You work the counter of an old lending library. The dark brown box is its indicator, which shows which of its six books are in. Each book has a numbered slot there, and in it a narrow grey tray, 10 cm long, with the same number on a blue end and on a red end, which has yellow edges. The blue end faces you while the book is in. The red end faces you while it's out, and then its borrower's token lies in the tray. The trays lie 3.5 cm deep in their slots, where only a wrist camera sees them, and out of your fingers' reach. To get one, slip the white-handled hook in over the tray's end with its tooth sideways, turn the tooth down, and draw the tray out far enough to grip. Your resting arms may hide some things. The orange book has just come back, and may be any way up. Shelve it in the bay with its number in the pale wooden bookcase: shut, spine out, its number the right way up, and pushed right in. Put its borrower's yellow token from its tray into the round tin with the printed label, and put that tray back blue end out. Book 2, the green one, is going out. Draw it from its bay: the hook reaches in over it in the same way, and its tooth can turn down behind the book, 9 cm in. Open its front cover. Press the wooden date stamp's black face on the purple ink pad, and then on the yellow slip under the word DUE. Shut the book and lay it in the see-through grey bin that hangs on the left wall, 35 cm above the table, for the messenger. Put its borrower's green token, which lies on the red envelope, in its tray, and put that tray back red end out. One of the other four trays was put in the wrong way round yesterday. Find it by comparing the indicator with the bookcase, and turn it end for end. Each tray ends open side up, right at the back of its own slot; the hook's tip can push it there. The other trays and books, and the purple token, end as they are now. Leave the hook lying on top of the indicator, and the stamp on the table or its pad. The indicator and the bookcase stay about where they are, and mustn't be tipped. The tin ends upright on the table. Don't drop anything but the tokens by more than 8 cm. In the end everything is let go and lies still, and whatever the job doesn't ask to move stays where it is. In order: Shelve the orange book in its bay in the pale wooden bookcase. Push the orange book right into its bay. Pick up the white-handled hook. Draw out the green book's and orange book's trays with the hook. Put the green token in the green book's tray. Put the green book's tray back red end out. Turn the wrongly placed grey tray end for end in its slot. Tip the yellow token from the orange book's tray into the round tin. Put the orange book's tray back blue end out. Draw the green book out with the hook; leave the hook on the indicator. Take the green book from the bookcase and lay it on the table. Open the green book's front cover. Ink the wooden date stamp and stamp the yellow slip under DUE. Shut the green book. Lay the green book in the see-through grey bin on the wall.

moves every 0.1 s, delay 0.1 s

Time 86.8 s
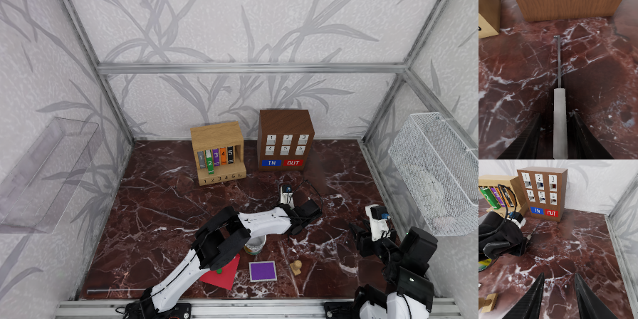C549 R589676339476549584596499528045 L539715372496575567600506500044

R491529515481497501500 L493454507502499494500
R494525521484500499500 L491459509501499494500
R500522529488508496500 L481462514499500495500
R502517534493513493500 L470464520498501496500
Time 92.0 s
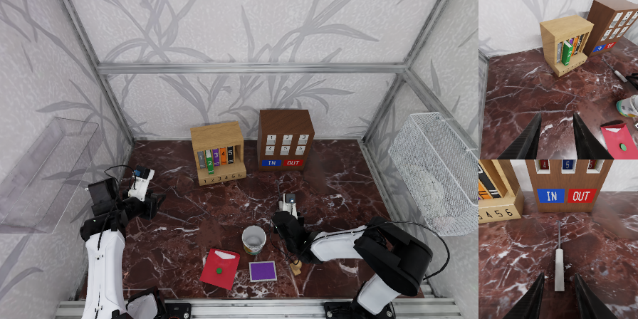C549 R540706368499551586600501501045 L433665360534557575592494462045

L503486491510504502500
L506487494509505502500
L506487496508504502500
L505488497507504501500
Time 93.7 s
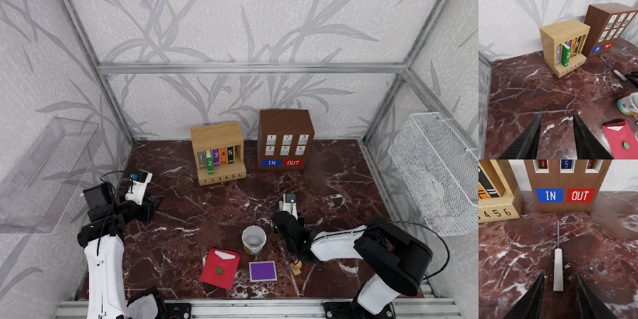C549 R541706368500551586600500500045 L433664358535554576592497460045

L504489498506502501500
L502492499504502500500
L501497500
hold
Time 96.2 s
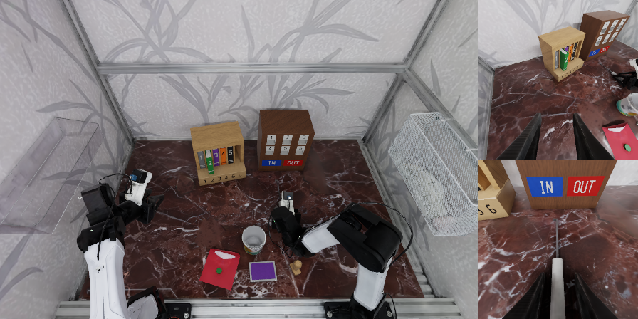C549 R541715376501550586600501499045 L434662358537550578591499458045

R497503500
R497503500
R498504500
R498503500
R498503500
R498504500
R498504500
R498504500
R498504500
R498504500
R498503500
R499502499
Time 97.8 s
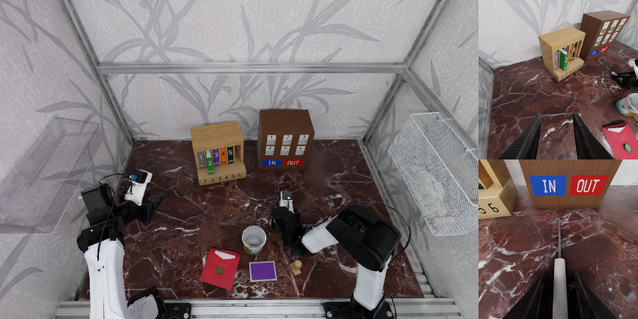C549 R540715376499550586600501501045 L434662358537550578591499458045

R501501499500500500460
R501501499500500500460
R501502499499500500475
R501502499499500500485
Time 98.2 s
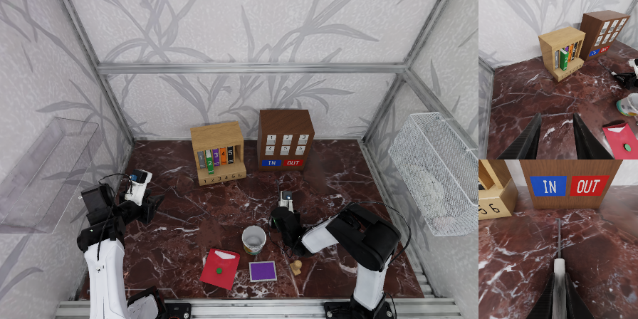C549 R540715376499550586600501501015 L434662358537550578591499458045

R501502499499500499485
R501502499500500499485
R501496499
R501491499
R500477499
R499464499
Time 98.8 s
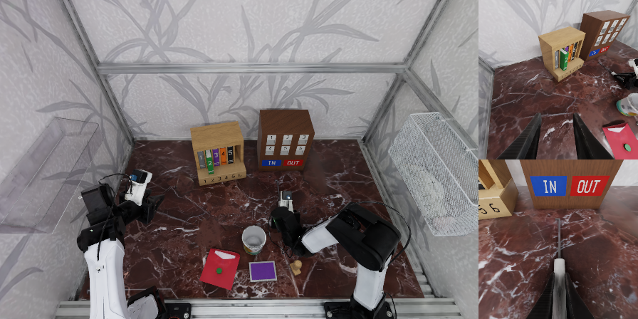C549 R540715376499551586600500501015 L434662358537550578591499458045

R493451501502500501490
R488447502503500501490
R489457501502501500490
R488463500502501498490
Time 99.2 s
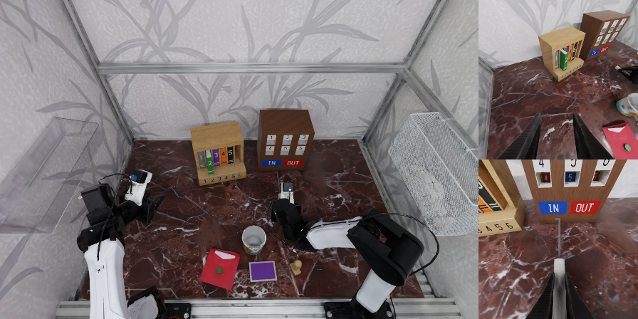C549 R537700378497548588600503502015 L434662358537550578591499458045

R489468500502502498490
R491468502502502499490
R493470502503502500490
R496473505503502500490
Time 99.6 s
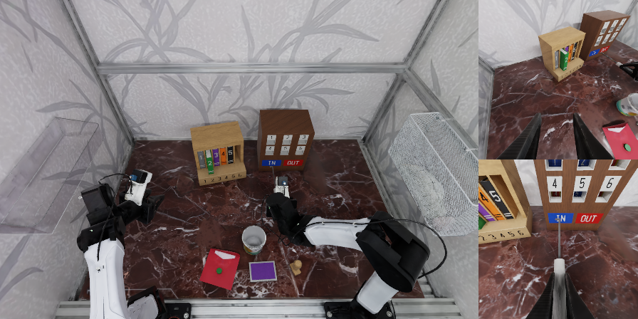C549 R533694379497547588600501503015 L434662358537550578591499458045

R497478507503502500490
R497480509502502500490
R498482509502502500490
R498486508
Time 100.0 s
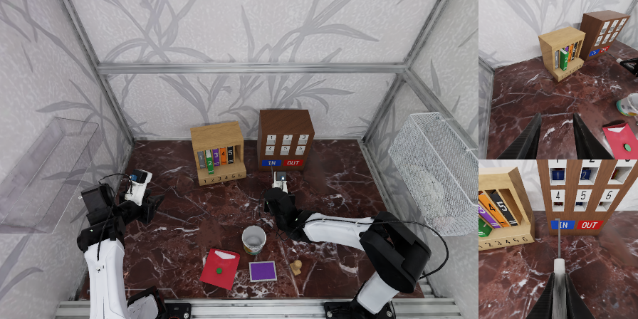C549 R531689381497546589600502503015 L434662358537550578591499458045

R499491508
R501495509
R501496510
R501496507
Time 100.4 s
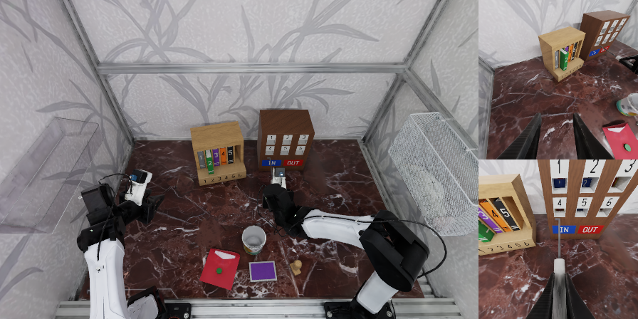C549 R530688383497545589600502502015 L434662358537550578591499458045

R499496504
R499495502
R499496501
R498495501
R499495501
R499495501
R499495501
R499495501
R499495501
R499495501
R499495501
R499496501
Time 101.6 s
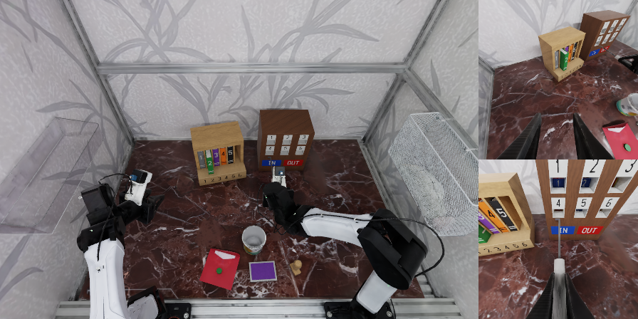C549 R531688384498546589600501502015 L434662358537550578591499458045

R499496501
R499497501
R500498500
hold
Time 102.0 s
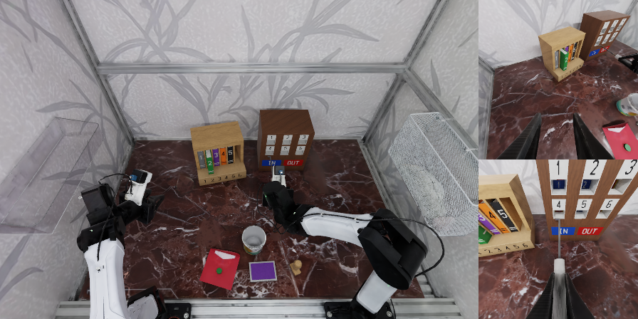C549 R530687385498546589600501502015 L434662358537550578591499458045

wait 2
R500499503
R501499505
R501498508501501499490
R501500510
R500501509
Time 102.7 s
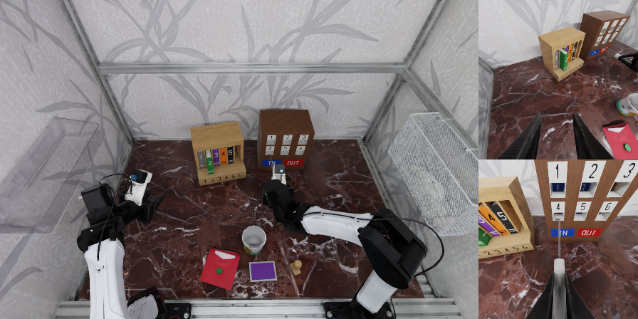C549 R530686386499545589600501501015 L434662358537550578591499458045

R501501507
R500500505
R499500504
R499500503
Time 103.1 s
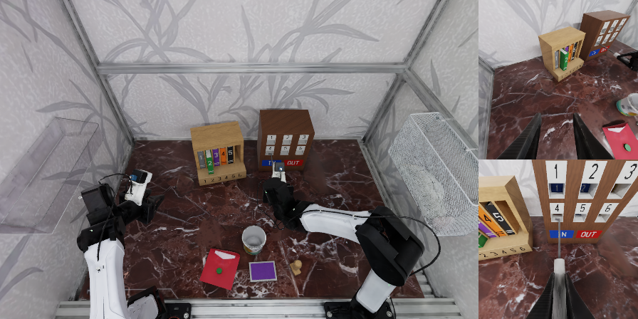C549 R531687388500545589600500500015 L434662358537550578591499458045

R499500502
R499500502
R499500502
R499500502
R499500502
R499500502
R499500502
R499499502
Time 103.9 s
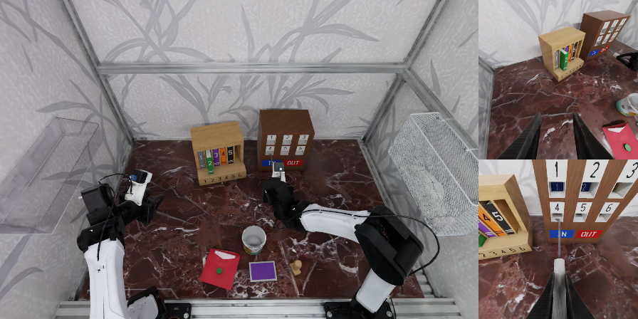C549 R531687388500546589600499501015 L434662358537550578591499458045

R498498501
R499497501
R499498501
R499498501
R499498501
R499498501
R499498501
R499498501
hold
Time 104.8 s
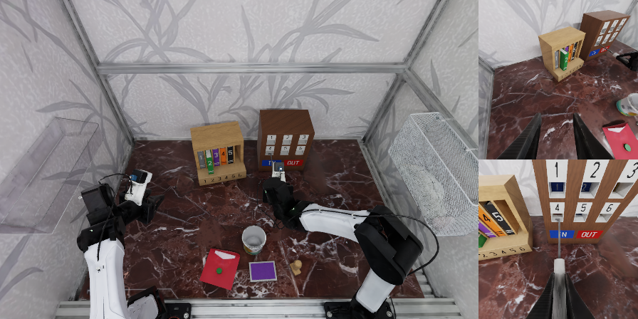C549 R531687388499545589600500501015 L434662358537550578591499458045

hold
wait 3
R500501503
R500501506
R500500506
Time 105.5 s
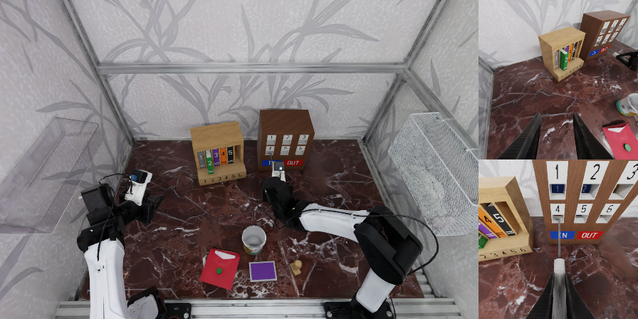C549 R531687389499545589600500501015 L434662358537550578591499458045

R500499506500500499490
R499498506
R499498508
R500499508
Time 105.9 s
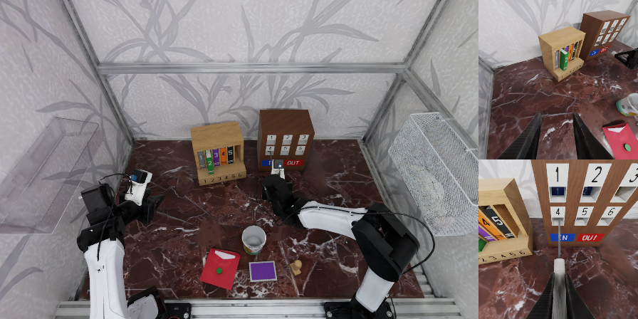C549 R530686391500544590600500500015 L434662358537550578591499458045

R501500507
R501499504
R500497503
R501496502
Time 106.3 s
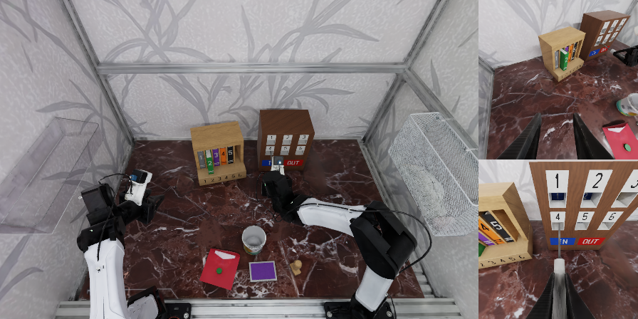C549 R530685394499544590600500500015 L434662358537550578591499458045

R501494503
R501493503
R501492504
R501491506
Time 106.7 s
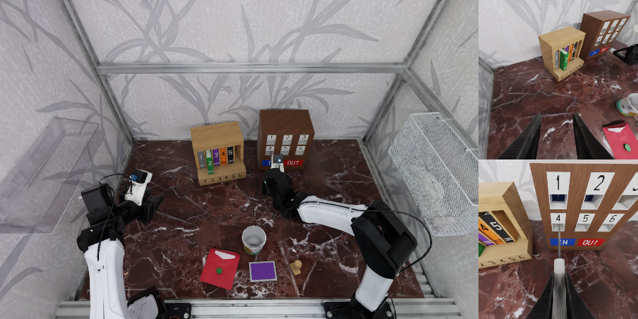C549 R530684395499546589600499501015 L434662358537550578591499458045

R501490508
R500489509
R500491509
R500493510
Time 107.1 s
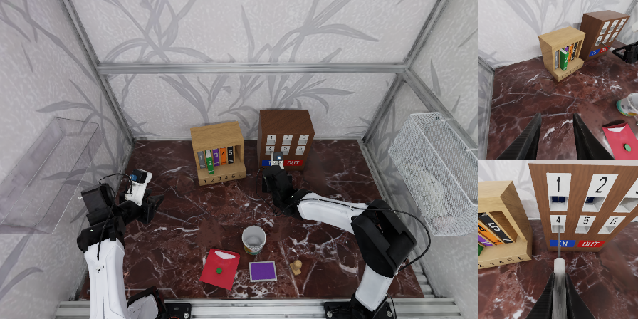C549 R530684397500547588600498501015 L434662358537550578591499458045

R500495510
R500496511
R499497509
R499499508
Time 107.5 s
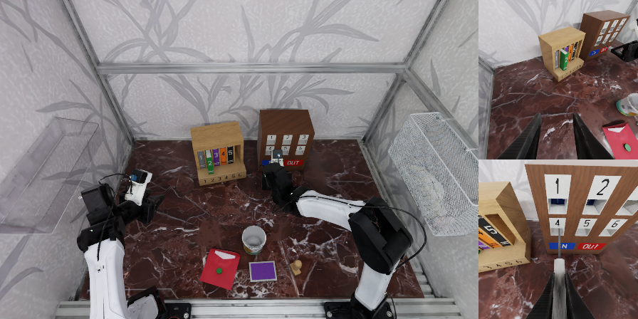C549 R531684399500546589600499501015 L434662358537550578591499458045

R499501507
R499502506
R499501504
R499500502
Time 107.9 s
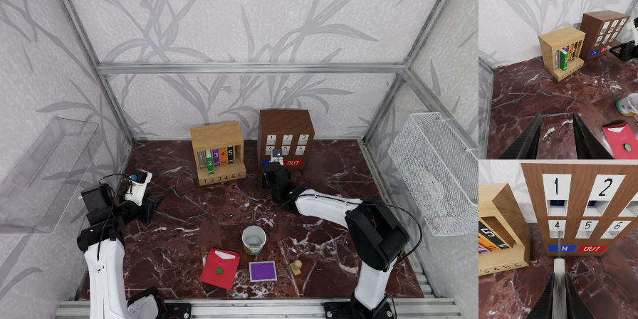C549 R531685401500546589600499500015 L434662358537550578591499458045

R499499501
hold
hold
hold
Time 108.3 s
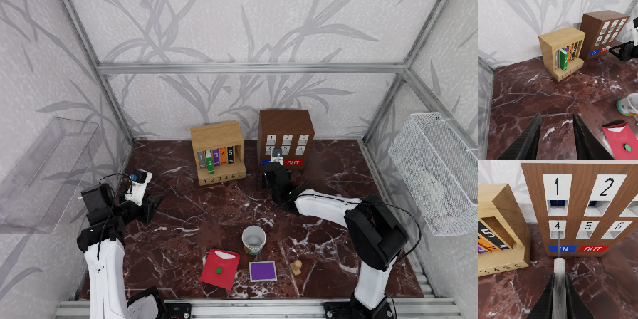C549 R531685401500545589600499500015 L434662358537550578591499458045

hold
R500500500500500496490
R500500500500500494490
R500501500500500487490
R502503499500501481490
R503503498500502475490
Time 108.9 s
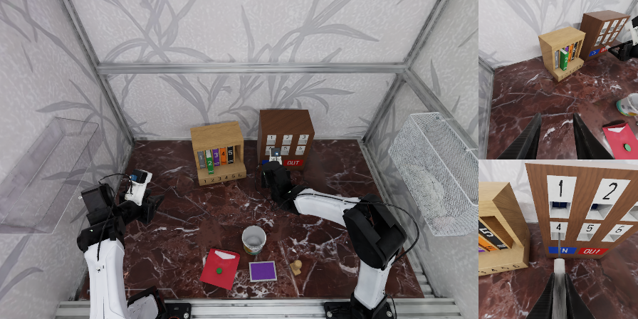C549 R530685402502544590600494501015 L434662358537550578591499458045

R503504496500502472490
R504504495499502470490
R506504495499502469490
R507504495499503469490
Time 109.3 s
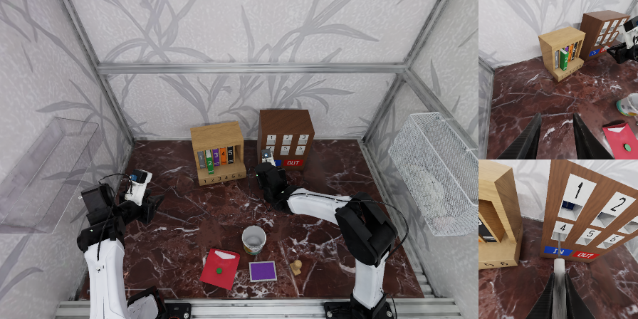C549 R529685403513541590595468502015 L434662358537550578591499458045

R507504494499503469490
R506504494499503468490
R506504494499503468490
R506505494499503468490
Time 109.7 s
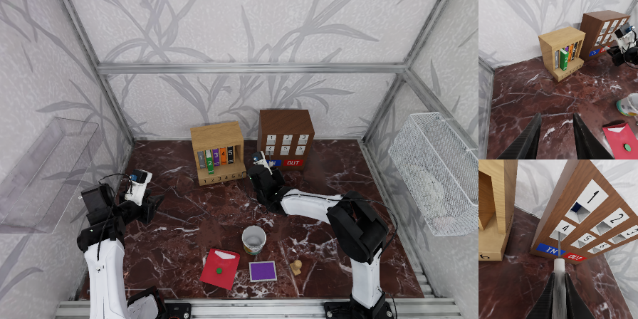C549 R530686403524535590582443501015 L434662358537550578591499458045

R506505494499503468490
R506506493498503469490
R505507492498503470490
R505509486498502474490
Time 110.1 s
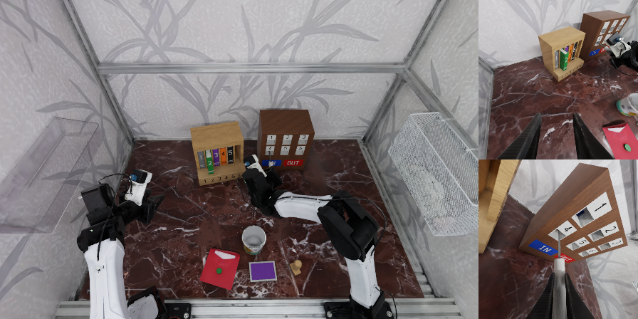C549 R530686402533527591564424499015 L434662358537550578591499458045

R505512479497502478490
R505514469497502485490
R505515462497502489490
R506514469496501492490
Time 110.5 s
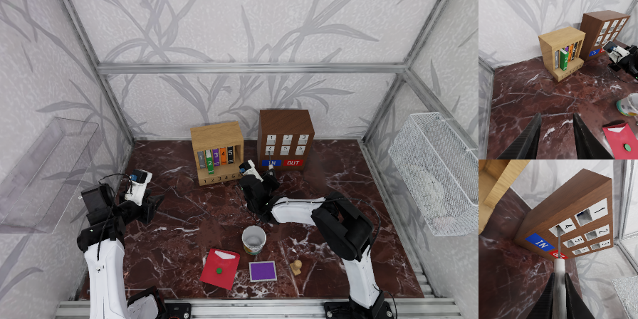C549 R529687397538520590554416496015 L434662358537550578591499458045

R507512468495500493490
R508511470494500494490
R509511468494500494490
R508511473494500493490
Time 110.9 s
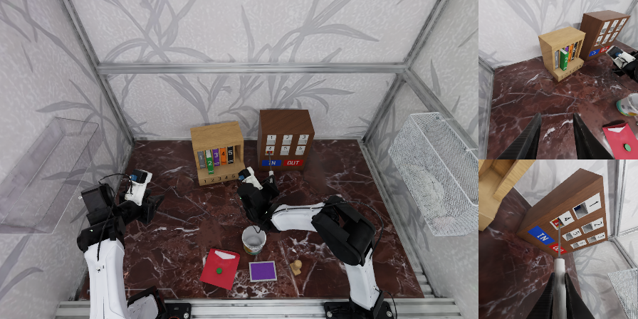C549 R529687392538519591554416495015 L434662358537550578591499458045

R508509476494500493490
R508507478494500493490
R509506478494500494490
R509505479494500494490
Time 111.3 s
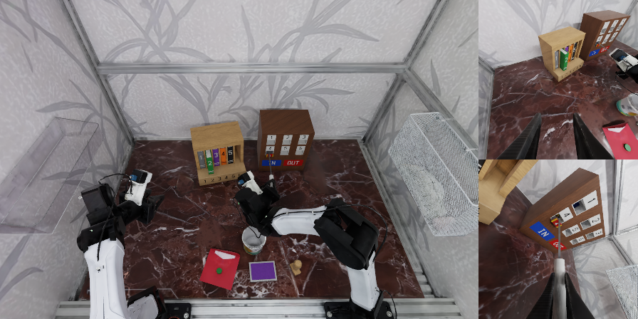C549 R529687387538520590553415496015 L434662358537550578591499458045

R508505481495500494490
R508502482496500494490
R508500483496500495490
R508499485496500495490
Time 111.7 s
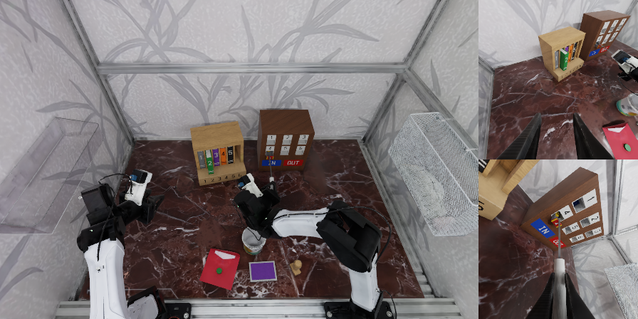C549 R529687385538520590552414497015 L434662358537550578591499458045

R508500487497500496490
R508500489497500496490
R508501490498500497490
R507501490498500497490
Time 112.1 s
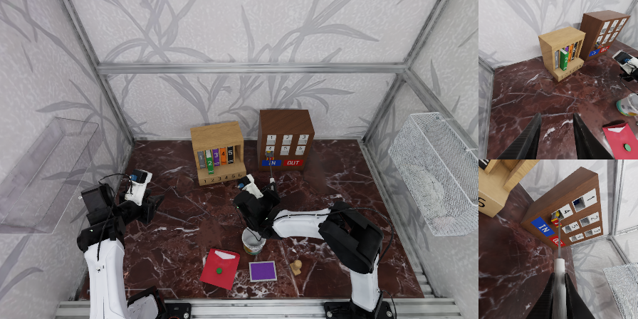C549 R529687384538521590551414498015 L434662358537550578591499458045

R507501490498500497490
R507501490498500497490
R507501490498500497490
R507500490498500497490
R507500490498500497490
R507500490498500497490
R507500490498500497490
R507501490498500497490
R505501492498500497490
R503501495
R503501497
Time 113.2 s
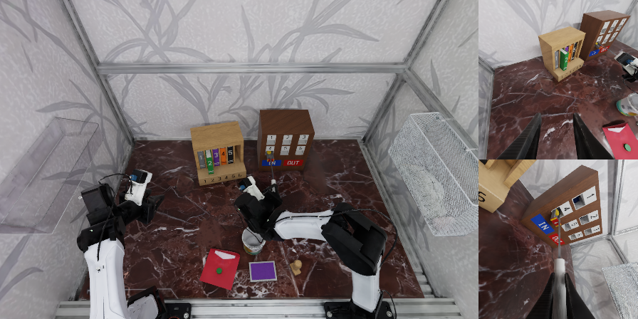C549 R530687382538521590550413499015 L434662358537550578591499458045

R503500497
R503501497
R503501497
R503501497
R503501497
R503501497
R503501497
R502501498
R501501499
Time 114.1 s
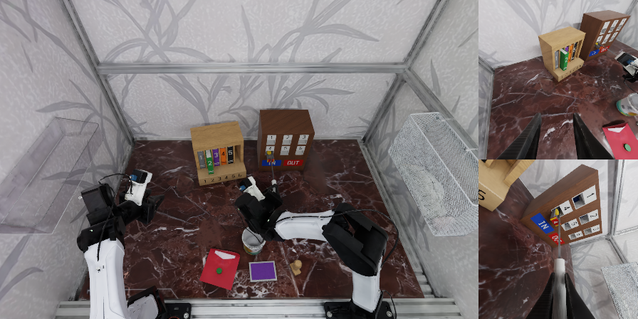C549 R531687382538522590549413500015 L434662358537550578591499458045

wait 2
R500499501500500500490
R500497502500500501490
R499491504499500505490
R499485506499500509490
R498477507500499515490
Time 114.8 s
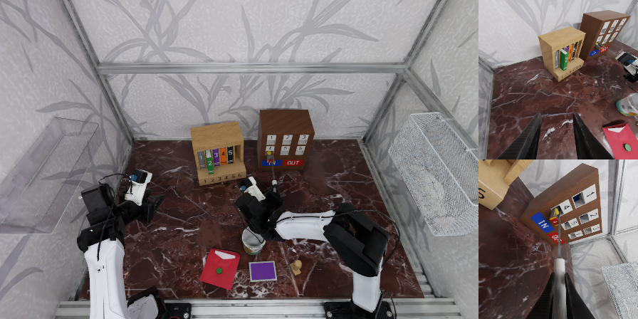C549 R531686381538523589550413502016 L434662358537550578591499458045

R496470508501499521490
R496468504502500526490
R496470500502500529490
R496478492502500530490
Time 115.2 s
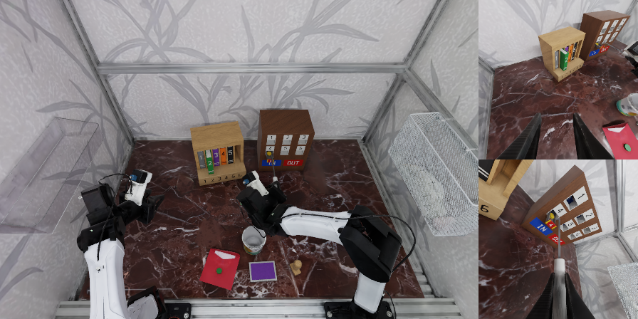C549 R531679381533530590565424502016 L434662358537550578591499458045

R497485486501500530490
R506491487501501531490
R515496488500501530490
R526499494500501530490
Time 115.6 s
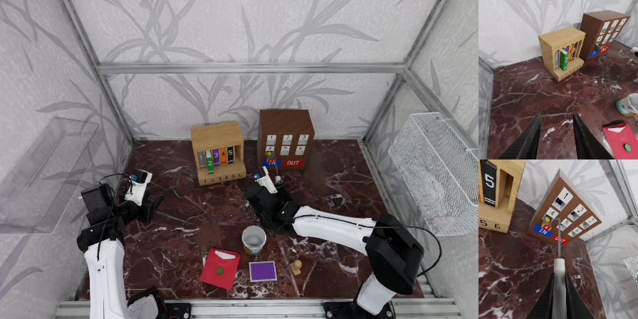C549 R534675375524538589582443502016 L434662358537550578591499458045

R532498502500501529490
R526496507502501525490
R523493510503499525490
R522492511504498526490
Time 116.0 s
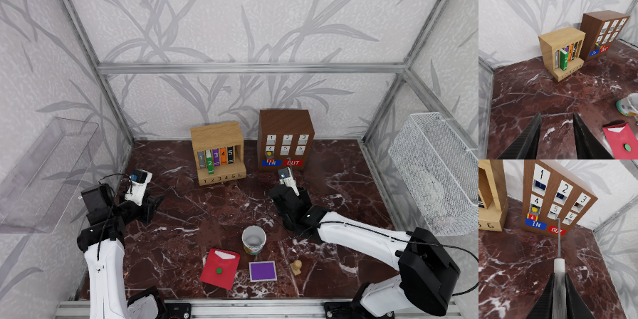C549 R547676374520544587591459499016 L434662358537550578591499458045

R518492510504498524490
R521488512505498524490
R516488513505497523490
R514489512504496521490
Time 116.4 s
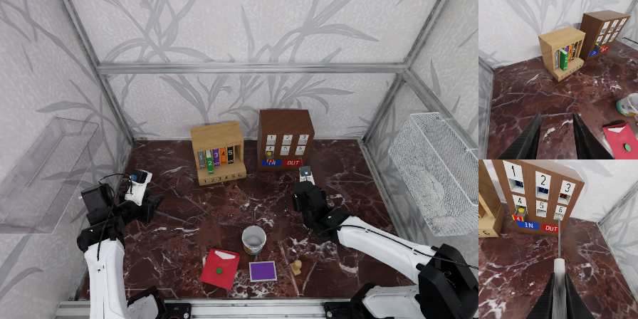C549 R558677374514548586597477497016 L434662358537550578591499458045

R509486518505496518490
R500485520506495515490
R497485522506495513490
R494485519507496510490
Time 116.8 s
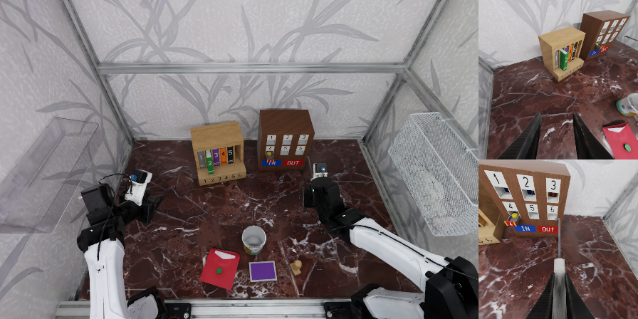C549 R564676377506550586600492497016 L434662358537550578591499458045

R492484519507496508490
R490484520507496506490
R491484521507497505490
R492481523507498504490
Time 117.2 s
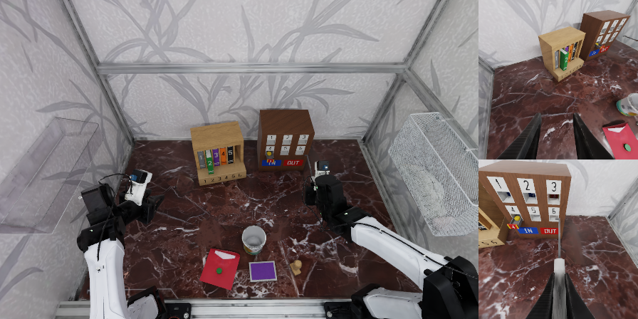C549 R564677379503551586600495499015 L434662358537550578591499458045

R492477523508498504490
R492476522509498504490
R493477520508498503490
R493480518508498503490
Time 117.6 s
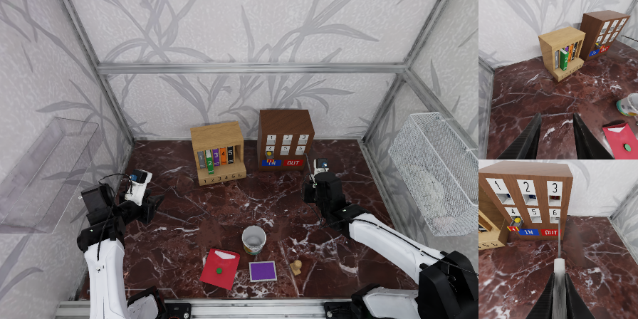C549 R563677381502551586600496500015 L434662358537550578591499458045

R494480517508498503490
R495481516507498503490
R495481515507498502490
R495481515507499502490
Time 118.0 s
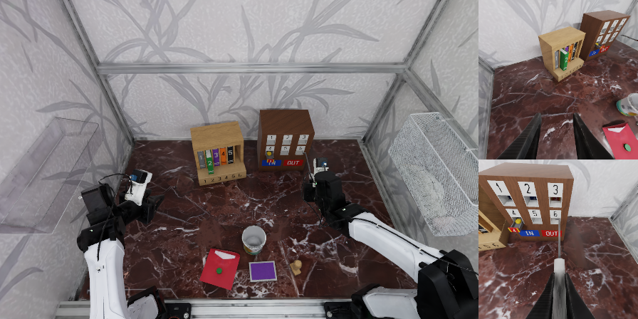C549 R563676381502550586600497500015 L434662358537550578591499458045

R494481515507499502490
R494481515507499502490
R495482515507499502490
R495482514507499502490
R495482514507499502490
R495482514507499502490
R495482514507499502490
R495482514507499502490
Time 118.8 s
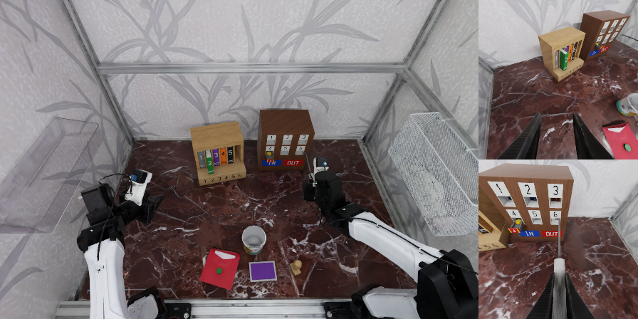C549 R563676382502550587600497500015 L434662358537550578591499458045

R495484513507499502490
R497487509505499502490
R498493505503499501490
R499496503
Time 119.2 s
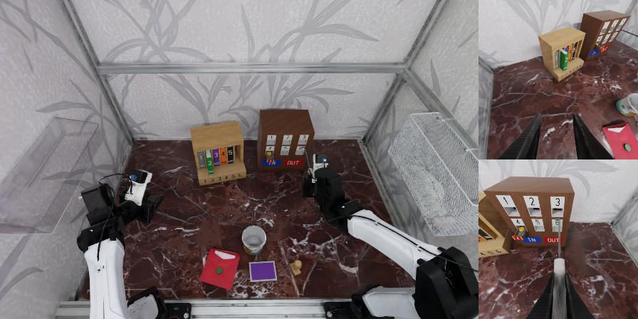C549 R562672385501546589600498500015 L434662358537550578591499458045

R499497503
R499497502
R499497502
R499497502
R499497502
R499497502
R499498502
R500498502
